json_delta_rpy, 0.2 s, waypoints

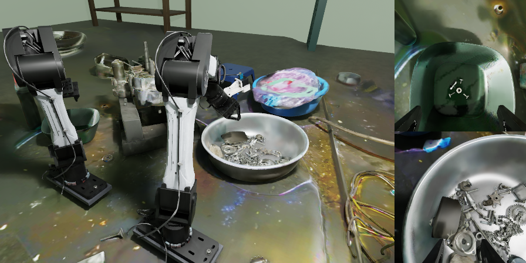R 445 -125 156, 58 -32 -75, -52 -86 -3, 42. L 172 466 176, 34 44 -83, 80 -59 1, 87. Camera -295 -432 565, 73 45 -52, 53 -85 0

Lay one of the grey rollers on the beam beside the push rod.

{"right": {"position": {"x": 31.3, "y": -19.7, "z": 7.3}, "rotation": {"roll": 2.3, "pitch": -3.4, "yaw": -5.9}}, "left": {"position": {"x": 0.1, "y": 0.1, "z": 0.1}}}
